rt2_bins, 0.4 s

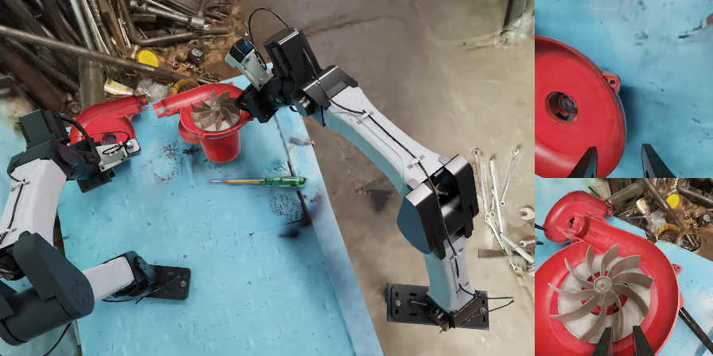R 381 125 162, 11 74 -67, 82 -45 -35, 17. L 247 436 68, 27 3 -96, -85 -46 -26, 35. Camera 46 12 881, 24 6 -97, 8 -100 -4

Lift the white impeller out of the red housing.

0 128 130 125 126 129 129 207 131 128 148 103 126 182 156
